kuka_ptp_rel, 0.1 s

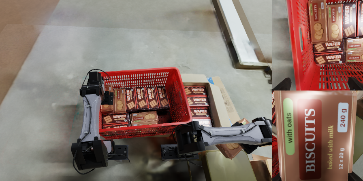R joints -88 70 74 -80 -8 -31, 36 -426 753, 16 -22 -96, -82 -57 -1, 73. L joints 6 72 65 -66 -2 6, 259 242 713, 29 8 -95, 3 -100 -8, 92. Camera -104 46 1480, 48 0 -88, -1 -100 0

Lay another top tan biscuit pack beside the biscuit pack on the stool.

R: PTP_REL {A1 -2.18, A2 1.73, A3 0.36, A4 1.06, A5 -0.16, A6 -0.93}
R: GRIP(67.7)
L: PTP_REL {A1 -1.34, A2 1.97, A3 0.39, A4 1.14, A5 -0.98, A6 -1.36}
